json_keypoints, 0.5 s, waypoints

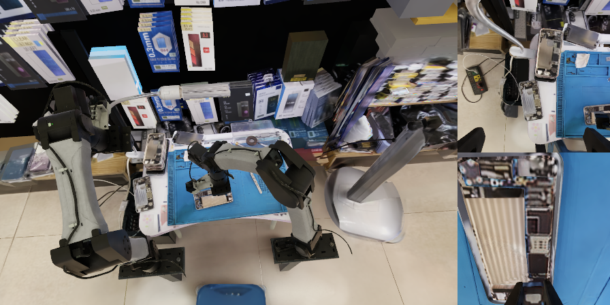R 228 11 25, -1 -1 -100, 99 12 -1, 20. L 277 296 302, 44 -1 -90, 2 -100 3, 92. Camera -151 -7 920, 51 -3 -86, -9 -100 -2
{"right": {"points": [228.4, 11.8, 145.4, 207.7, 8.4, 25.6, 247.3, 13.2, 25.3]}, "left": {"points": [225.0, 297.4, 410.4, 278.6, 239.8, 303.9, 276.0, 351.7, 301.0]}}

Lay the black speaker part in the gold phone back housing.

{"right": {"points": [228.6, 12.1, 143.7, 211.1, 9.7, 23.8, 245.6, 13.8, 23.7]}, "left": {"points": [224.9, 297.3, 410.5, 278.5, 239.7, 304.0, 275.9, 351.6, 301.1]}}
